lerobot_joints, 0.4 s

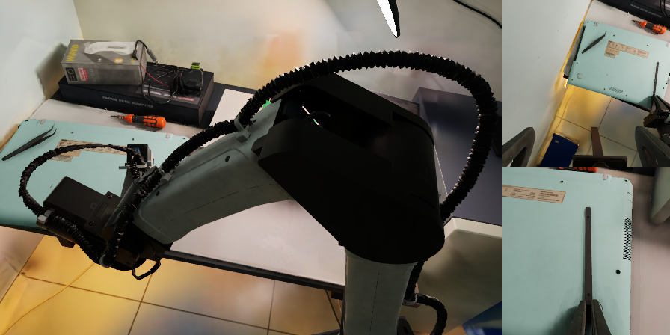R joints 63 107 57 -19 43 59, 274 51 39, 73 -7 -68, -9 -100 0, 6. L joints 14 78 99 -84 5 12, 276 283 301, 45 2 -89, 2 -100 -2, 94. Camera -82 1 553, 62 -21 -75, -21 -97 10
{"right_j1.pos": 62.9, "right_j2.pos": 106.6, "right_j3.pos": 57.3, "right_j4.pos": -18.5, "right_j5.pos": 42.9, "right_j6.pos": 59.3, "right_grip.pos": 7, "left_j1.pos": 13.8, "left_j2.pos": 78.2, "left_j3.pos": 99.3, "left_j4.pos": -84.5, "left_j5.pos": 5.0, "left_j6.pos": 11.8, "left_grip.pos": 100}

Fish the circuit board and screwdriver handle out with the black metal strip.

{"right_j1.pos": 65.3, "right_j2.pos": 97.9, "right_j3.pos": 55.6, "right_j4.pos": -32.5, "right_j5.pos": 47.3, "right_j6.pos": 59.2, "right_grip.pos": 0, "left_j1.pos": 13.8, "left_j2.pos": 78.2, "left_j3.pos": 99.3, "left_j4.pos": -84.5, "left_j5.pos": 5.0, "left_j6.pos": 11.8, "left_grip.pos": 100}
